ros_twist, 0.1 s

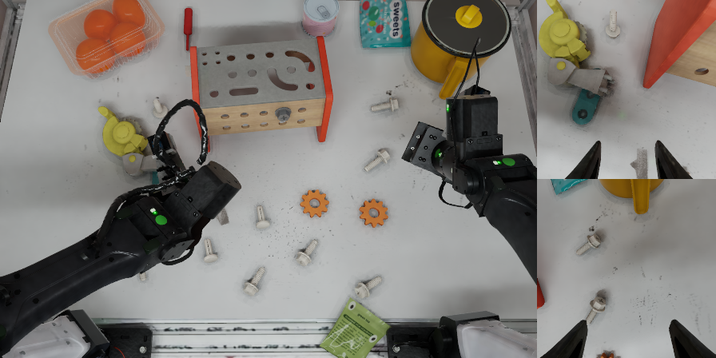R 333 -289 118, 53 -6 -85, -34 -93 -14, 74. L 274 143 103, 63 10 -77, 31 -94 13, 47. Camera 12 10 876, 33 -1 -94, 0 -100 1

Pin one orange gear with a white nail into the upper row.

right_twist: {linear: {x: -0.051, y: 0.070, z: -0.007}, angular: {x: 0.11, y: 0.60, z: -0.06}}
right_gripper: {position: 0.074}
left_twist: {linear: {x: -0.068, y: -0.121, z: -0.005}, angular: {x: 0.16, y: -0.01, z: -0.12}}
left_gripper: {position: 0.046}
